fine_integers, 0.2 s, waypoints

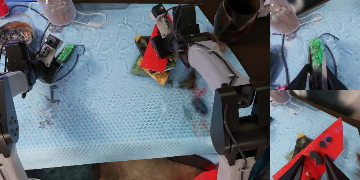R 536 -93 100, 59 29 -76, 50 -86 6, 51. L 504 254 17, 67 -36 -65, -54 -84 -10, 40. Camera -2 6 847, 44 -2 -90, 0 -100 2
53634,-9330,10010,-27209,-7686,-10356,5127,50408,25412,1737,25955,-8251,12408,4044

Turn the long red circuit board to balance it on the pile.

53608,-9273,10146,-27149,-7706,-10484,5045,50345,25446,1751,25911,-8187,12396,0
